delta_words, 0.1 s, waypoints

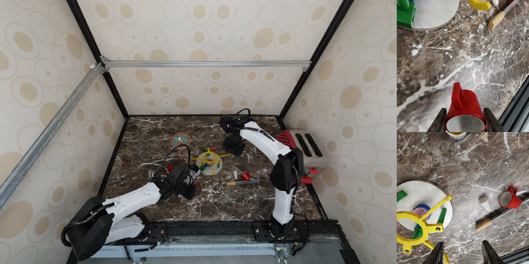R 181 736 452, 3 100 1, 85 -2 -53, 44. L -3 807 289, 60 78 18, 70 -40 -59, 39. Camera 885, 1 77 63, 100 -1 0

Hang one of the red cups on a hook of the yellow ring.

R right 11 down 10 near 8 tipaway 4 ccw 13 tipright 6 close 1 L right 36 up 25 away 19 tipaway 10 cw 10 tipright 12 close 7
